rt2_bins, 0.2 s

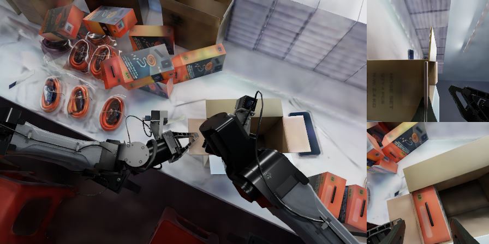R 220 -15 236, 57 26 -78, 18 -96 -20, 61. L 193 55 179, 79 -60 -12, 6 -12 99, 2. Camera 2 -2 805, 32 15 -93, 43 -90 0

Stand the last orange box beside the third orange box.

0 128 142 117 130 128 130 88 128 128 128 128 128 128 255
